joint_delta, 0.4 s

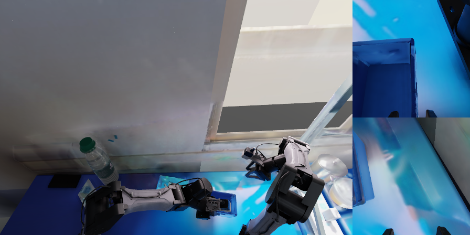R joints -36 98 76 -83 -34 -102, 261 -377 144, 15 59 -79, 89 -43 -15, 38. L joints -72 116 79 -7 18 25, 118 -210 90, -9 -72 -69, -97 21 -10, 25. Camera -109 -50 892, 70 0 -71, -3 -100 -2

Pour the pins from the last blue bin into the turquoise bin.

R500500500500500500501 L522446492420524525514
